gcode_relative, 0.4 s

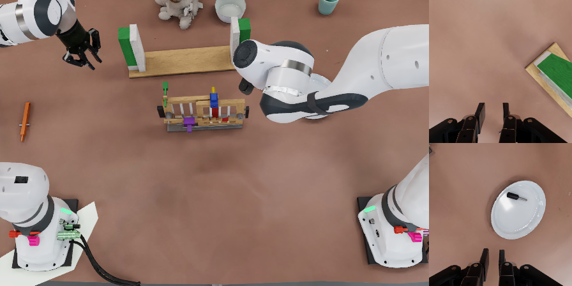R 317 -238 184, 18 -47 -87, 80 -44 40, 17. L 458 384 192, -7 -23 -97, 78 -62 9, 27. Camera -298 -1 1232, 41 1 -91, -1 -100 -1

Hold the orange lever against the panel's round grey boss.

T1 G91 G1 X14.9 Y-11.5 Z3.1 A7.6 B-0.1 C-13.6 S17.3
T2 G91 G1 X-8.4 Y56.1 Z-8.3 A2.3 B-2.9 C-8.7 S28.1
